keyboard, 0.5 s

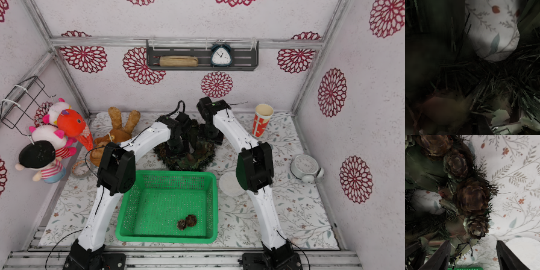R 38 753 595, -4 98 20, 98 8 -19, 58. L -87 823 555, 14 99 6, 98 -15 15, 0. Camera 873, 1 76 65, 100 -1 0

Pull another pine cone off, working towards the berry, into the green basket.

R> f12 w1 k1
